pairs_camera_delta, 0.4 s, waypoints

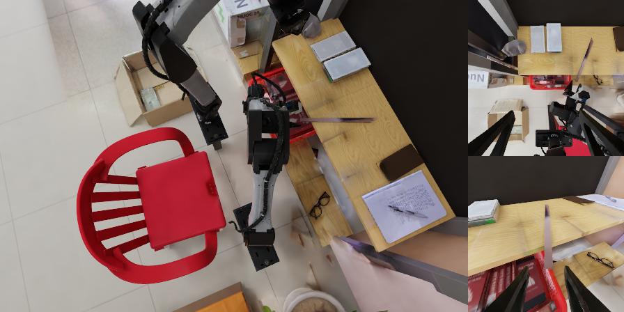R 240 -143 822, 97 5 26, 0 98 -20, 51. L 143 -357 551, 44 1 90, 38 90 -20, 93. Camera 1232, 0 -20 -98

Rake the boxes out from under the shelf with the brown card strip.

R: position x=+27 y=+5 z=+15 rotation rx=-1.4 ry=-0.5 rz=-0.4 grip=-1
